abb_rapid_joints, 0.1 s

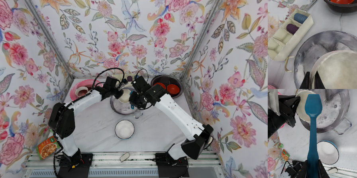R joints 40 85 94 -67 -5 60, 260 -60 276, 34 41 -85, -22 -84 -49, 19. L joints -31 106 84 -22 3 23, 440 27 173, 60 -41 -69, -74 -62 -27, 9. Camera -125 -64 872, 64 0 -77, -1 -100 0
T_ROB_R: MoveAbsJ [40.3,84.8,93.7,-67.2,-5.3,60.1], vmax, fine, tool0;
T_ROB_R: g_MoveTo 19.0;
T_ROB_L: MoveAbsJ [-31.4,106.4,84.3,-21.7,2.5,23.1], vmax, fine, tool0;
T_ROB_L: g_MoveTo 9.2;

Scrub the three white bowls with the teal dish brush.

T_ROB_R: MoveAbsJ [41.7,87.3,93.2,-64.6,-4.2,61.8], vmax, fine, tool0;
T_ROB_R: g_MoveTo 0.0;
T_ROB_L: g_MoveTo 0.0;
